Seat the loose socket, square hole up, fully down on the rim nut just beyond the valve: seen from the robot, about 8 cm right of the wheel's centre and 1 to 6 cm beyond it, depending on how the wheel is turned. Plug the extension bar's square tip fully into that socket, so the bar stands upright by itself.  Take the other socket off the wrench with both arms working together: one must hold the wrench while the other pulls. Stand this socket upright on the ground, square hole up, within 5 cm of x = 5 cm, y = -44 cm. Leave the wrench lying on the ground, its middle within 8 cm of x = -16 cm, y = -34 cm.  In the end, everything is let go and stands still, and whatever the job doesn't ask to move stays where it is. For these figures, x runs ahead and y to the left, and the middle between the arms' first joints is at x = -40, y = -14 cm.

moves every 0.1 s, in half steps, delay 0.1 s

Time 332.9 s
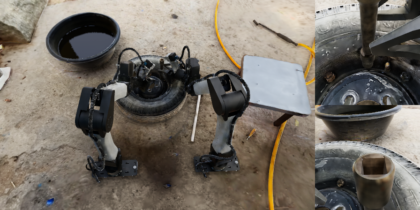C560 R505686414420522557559505581048 L494693402564552557567499426033

R502462506514502503500
R502462506514502503500
R502462504514500503500
R502464504514500503500
R521458489512500503500
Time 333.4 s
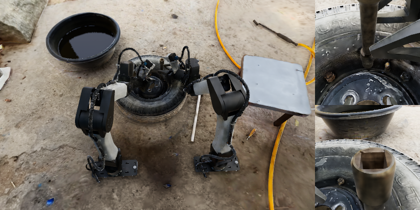C560 R505686414420522557559505581048 L494693402564552557567499426033

R538452474512500503500
R554454459508500500500
R563466456
R550484461
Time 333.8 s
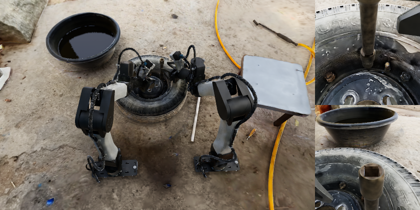C560 R510678411421516559560502580048 L494693402564552557567499426033

R536502464
R518520473492496496500
R509530480490496495500
R505530486490498495500
